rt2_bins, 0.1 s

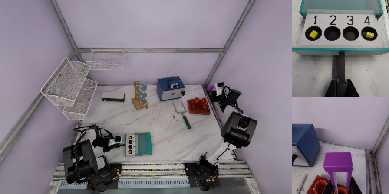R 492 -454 185, 91 25 -32, 27 -96 0, 21. L 142 239 29, 5 -68 -73, -100 -7 0, 14. Camera -120 54 882, 63 -1 -78, -1 -100 1

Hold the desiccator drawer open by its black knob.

0 128 128 127 128 128 130 195 128 128 128 128 128 128 232
